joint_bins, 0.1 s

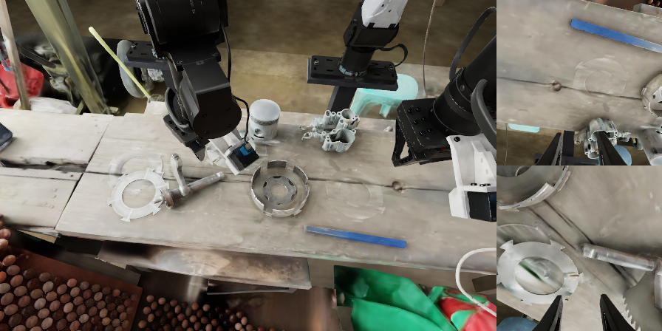R joints 30 109 74 -54 1 -19, 298 -57 45, 1 0 -100, 76 -66 1, 39. L joints 5 108 90 -77 0 -8, 329 255 121, -10 -1 -100, 22 -98 -1, 35. Camera 574 52 430, -54 -7 -84, -13 99 0

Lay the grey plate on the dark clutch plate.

128 128 128 128 128 128 107 128 128 128 128 128 128 95
